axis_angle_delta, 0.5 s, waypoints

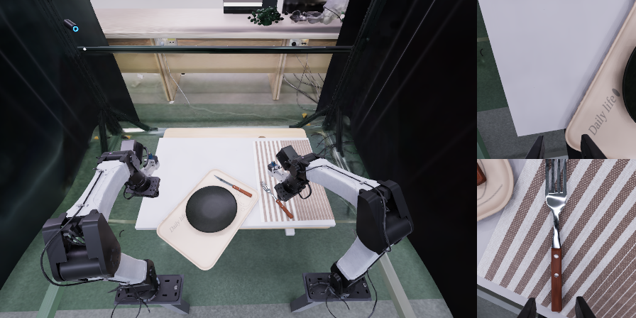R 302 -162 81, 13 10 -99, 54 -84 -1, 34. L 283 332 132, 17 -5 -98, -14 -99 3, 32. Camera -129 33 825, 64 -2 -77, -1 -100 1

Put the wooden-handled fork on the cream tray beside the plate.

left position: 0.5 2.3 1.1; rotation: 0.14 -0.48 0.86 8.9; gripper: 3.2
